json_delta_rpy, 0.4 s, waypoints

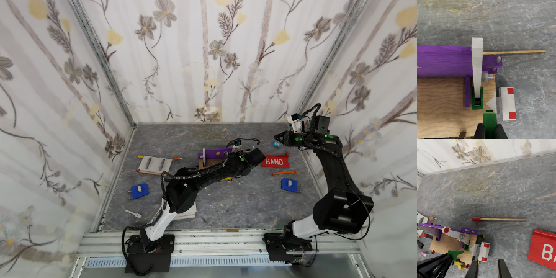R 398 -285 269, 61 52 -59, 25 -84 -48, 18. L 349 -100 139, 67 -4 -74, 4 -100 9, 11. Camera -127 63 893, 64 -2 -77, -1 -100 1

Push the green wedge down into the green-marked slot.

{"right": {"position": {"x": -68.0, "y": -20.3, "z": -32.7}, "rotation": {"roll": -21.4, "pitch": -7.8, "yaw": 34.4}, "grip": 0.18}, "left": {"position": {"x": 9.4, "y": 9.2, "z": -17.5}, "rotation": {"roll": 5.1, "pitch": -2.9, "yaw": 1.6}, "grip": 0.00}}
